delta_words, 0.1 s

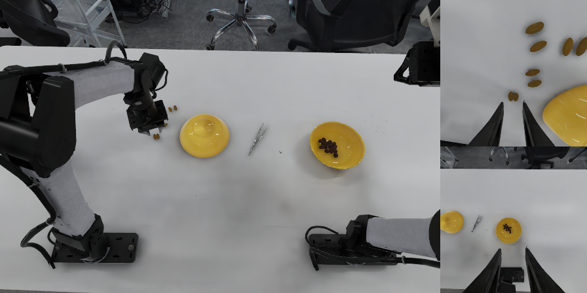R 358 393 356, 0 88 47, 100 1 -1, 34. L -200 680 409, 0 100 2, 94 -1 34, 27. Camera 715, -1 89 46, 100 1 0

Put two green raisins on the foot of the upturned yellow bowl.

R right 0 open 1 L left 1 down 10 near 1 tipnear 1 cw 3 close 1
